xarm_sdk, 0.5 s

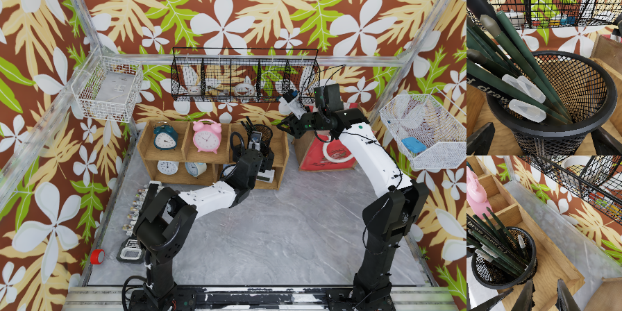R 491 -82 300, 53 62 -58, 76 -65 0, 25. L 453 7 217, 95 -24 -21, -25 -97 -2, 93. Camera -124 97 872, 64 -1 -77, 0 -100 1
right.set_servo_cartesian([491.1, -81.8, 300.2, -179.7, -54.2, 49.0])
right.set_gripper_position(222)
left.set_servo_cartesian([453.2, 7.1, 217.2, -175.5, -77.6, -18.7])
left.set_gripper_position(846)

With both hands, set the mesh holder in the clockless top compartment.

right.set_servo_cartesian([453.5, -110.4, 323.4, -180.1, -56.3, 51.1])
right.set_gripper_position(218)
left.set_servo_cartesian([404.4, 10.8, 239.1, -178.4, -78.4, -16.4])
left.set_gripper_position(850)
